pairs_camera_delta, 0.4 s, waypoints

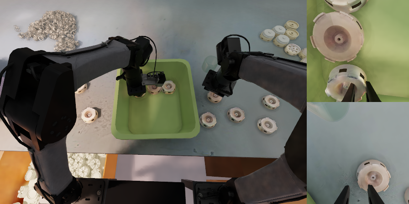R 245 -54 608, 10 17 98, 88 44 -17, 30. L -61 -40 624, 8 43 90, 18 88 -43, 19. Camera 578, -1 -43 -90

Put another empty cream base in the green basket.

R: position x=+6 y=-6 z=+1 rotation rx=+1.4 ry=+1.4 rz=+0.2 grip=+1 | L: position x=-1 y=-4 z=+0 rotation rx=-0.3 ry=+0.6 rz=+0.9 grip=-14
